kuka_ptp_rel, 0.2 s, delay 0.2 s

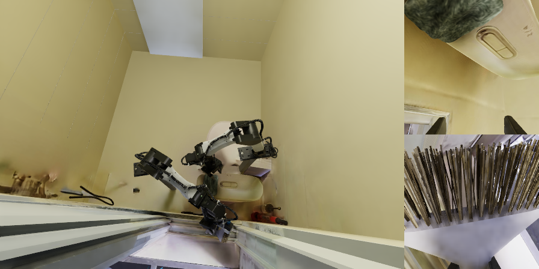R joints 47 107 64 -3 27 -15, 379 -13 101, 75 15 -64, 55 -67 49, 21. L joints -86 112 67 -62 -31 52, 104 46 40, 50 29 -82, -58 81 -7, 50. Camera 296 -63 1189, -36 5 -93, 15 99 0

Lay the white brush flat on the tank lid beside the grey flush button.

R: PTP_REL {A1 0.09, A2 -0.13, A3 0.01, A4 -0.09, A5 0.00, A6 0.07}
R: GRIP(0.0)
L: PTP_REL {A1 0.00, A2 -0.16, A3 -0.18, A4 -0.11, A5 -0.07, A6 -0.29}
L: GRIP(49.6)
